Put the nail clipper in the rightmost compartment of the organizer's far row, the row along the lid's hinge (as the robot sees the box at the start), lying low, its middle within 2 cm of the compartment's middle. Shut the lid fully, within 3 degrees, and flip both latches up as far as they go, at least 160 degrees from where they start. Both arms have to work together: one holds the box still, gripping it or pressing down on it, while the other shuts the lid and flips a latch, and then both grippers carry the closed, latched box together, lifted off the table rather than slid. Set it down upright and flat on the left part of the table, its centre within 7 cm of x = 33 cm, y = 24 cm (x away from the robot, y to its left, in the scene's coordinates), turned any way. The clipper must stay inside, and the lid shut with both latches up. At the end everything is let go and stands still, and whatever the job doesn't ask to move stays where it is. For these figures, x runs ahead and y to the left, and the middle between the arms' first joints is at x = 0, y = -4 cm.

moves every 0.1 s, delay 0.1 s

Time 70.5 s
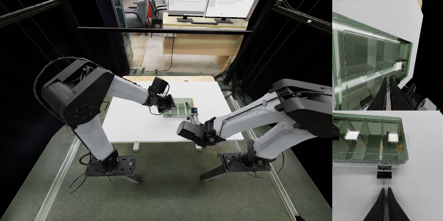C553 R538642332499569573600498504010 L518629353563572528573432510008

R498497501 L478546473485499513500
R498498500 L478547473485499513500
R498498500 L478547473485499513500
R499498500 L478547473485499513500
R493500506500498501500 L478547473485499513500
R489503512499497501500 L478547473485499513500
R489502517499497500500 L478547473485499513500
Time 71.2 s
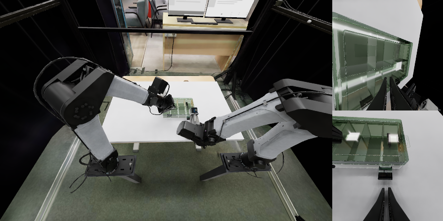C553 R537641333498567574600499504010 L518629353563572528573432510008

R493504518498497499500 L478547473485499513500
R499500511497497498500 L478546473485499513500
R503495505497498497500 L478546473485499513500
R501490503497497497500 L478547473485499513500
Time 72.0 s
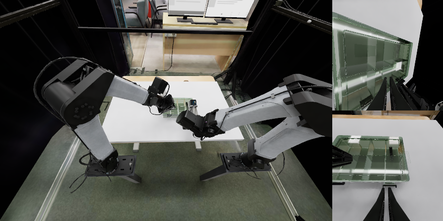C553 R535635340497566575600500504010 L518629353563572528573432510008

R497498509497497500500 L478547473485499513500
R498496506498498500500 L478547471485499513500
R499495504498499500500 L478547471484500513500
R505493491497496499500 L478547470484500513500
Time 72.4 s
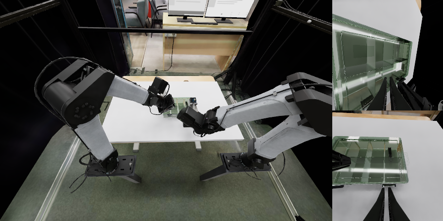C553 R536634343498568574600499505010 L518629354563572529572432510008

R511492478497492497500 L478547470484500513500
R507488481497470495507 L485531478488501509500
R503491487497450492507 L493516486492501504500
R503493495496440492514 L498497491495502501500
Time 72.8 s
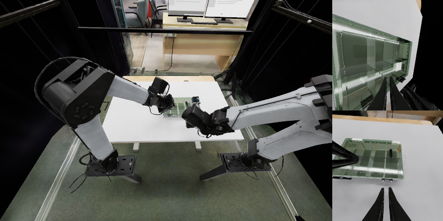C553 R538629339489568573599499517014 L518629354563572529572432510008

R498490498497435496511 L503478496498502498500
R494488496498434498516 L492468492498502488513
R494487493499434500510 L482457492499502477513
R495493494499436500514 L470453494502501468529
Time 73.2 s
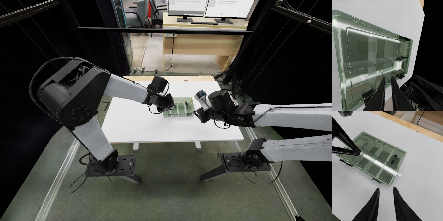C553 R546624344462571559581495558032 L516626353564572527572431513017

R496495496498437501510 L466454496503501463523
R495497502499440502515 L468459496505501462535
R496500503498442502510 L470459497507502462524
R496503503497444502514 L482481502510501472527
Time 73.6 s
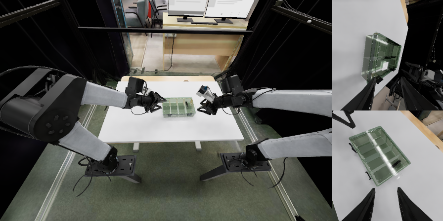C553 R550623351444575534546494589051 L500619353579552533547415522059

R498504504496446503509 L492501506511500483515
R498505501494457503509 L505517507510501492515
R499505498492469503505 L511525505508501496508
R497502491491483504500 L511513503508501497505
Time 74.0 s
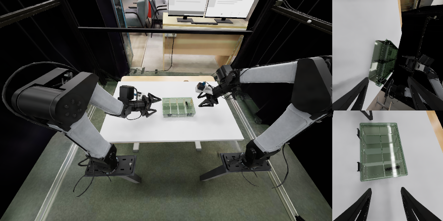C553 R552625360439579508504493600064 L494626354583541538534409525085

R496500491491494506500 L509502499506502498500
R496500488492499506500 L506489501507503497500
R495501489493500505500 L505484502508504497500
R495501489493500505500 L505485502507504497500
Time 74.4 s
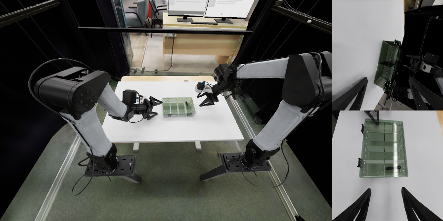C553 R553626361441580502496495600066 L496631354583541538534409525088

R495501489494500506500 L505485501507504497500
R495501490494500506500 L506485501507504497500
R495501490494500505500 L506485501507504497500
R495501489494499505500 L506485501507504497500
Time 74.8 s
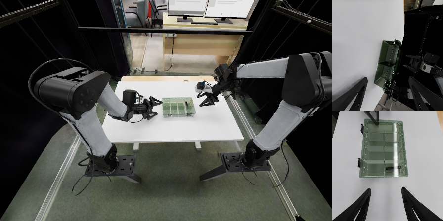C553 R553626361441580502497495600066 L496631354583541538534409525088

R495501489494499505500 L505485502507504497500
R496501490494499506500 L505485502507504497500
R496501490494499506500 L505486501507504497500
R496501490494499506500 L505486501507504497500
